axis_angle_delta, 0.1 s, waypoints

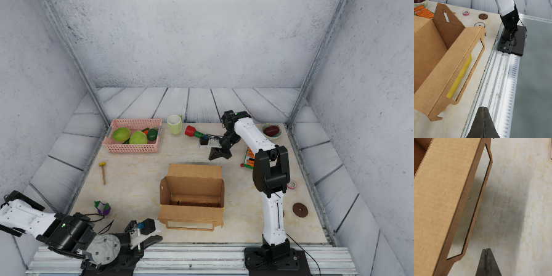R 365 -78 163, -19 59 -79, 97 22 -6, 0. L 15 89 230, 25 -78 -58, -95 -32 2, 0. Camera -145 -56 875, 66 0 -75, 0 -100 1

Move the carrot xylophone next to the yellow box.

right position: 0.8 -2.4 0.9; rotation: -0.50 -0.06 -0.87 10.9
left position: 0.5 3.1 2.7; rotation: -0.08 -0.40 0.91 2.7; gripper: 1.3
